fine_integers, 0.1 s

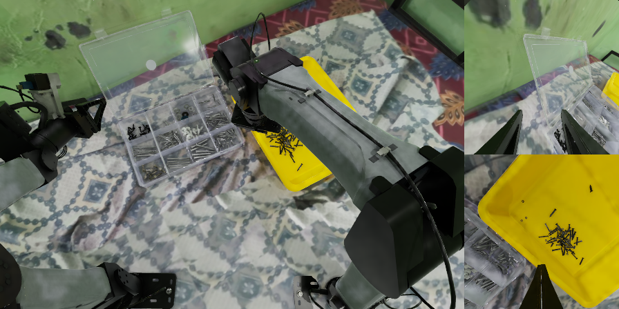R 369 -59 102, 26 -16 -95, -28 -96 9, 3. L 409 344 114, 89 -29 -36, -19 -94 29, 58. Camera 93 1 622, 35 1 -94, 2 -100 -1
36864,-5851,10239,29553,-4012,4322,285,40889,34368,11387,23363,-101,15237,5847

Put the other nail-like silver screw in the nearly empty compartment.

37453,-1426,12220,30263,-1744,5830,0,42691,34665,11754,21904,-585,15389,6190
